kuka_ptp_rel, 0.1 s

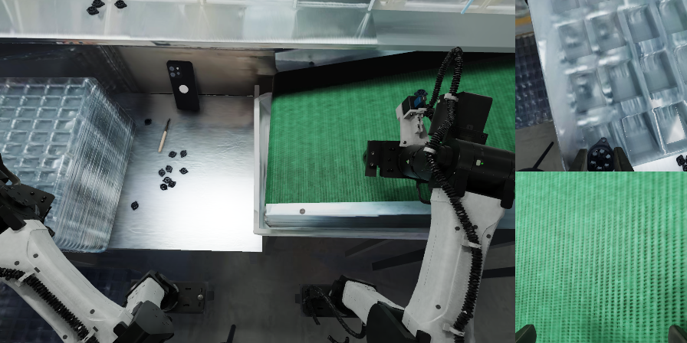R joints -14 76 98 -83 -7 -11, 276 -277 312, 49 0 -87, -1 -100 -1, 94. L joints 48 67 85 -78 -17 -24, 133 445 298, 12 55 -83, 97 -23 -1, 19. Camera 7 -5 843, 40 0 -92, 2 -100 1

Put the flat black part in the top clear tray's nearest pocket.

L: PTP_REL {A1 0.20, A2 -0.21, A3 -0.89, A4 0.71, A5 0.11, A6 0.19}
L: GRIP(6.9)
